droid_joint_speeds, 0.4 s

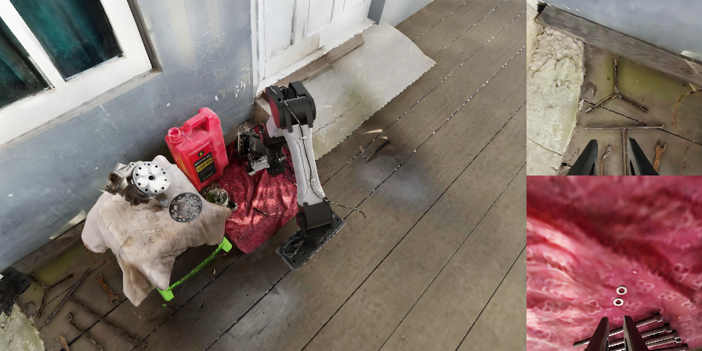R joints -25 140 65 -15 2 -87, 311 -446 37, -1 -2 -100, 87 -49 0, 15. L joints 11 120 66 -7 -4 -8, 449 408 181, 45 17 -88, 35 -94 -1, 29. Camera -120 -17 1014, 39 -34 -85, -66 -75 -1

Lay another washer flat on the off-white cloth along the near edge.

[0.00, 0.00, 0.01, 0.00, 0.00, 0.00, 0.84, 0.00, 0.00, 0.00, 0.00, 0.00, 0.00, 0.67]
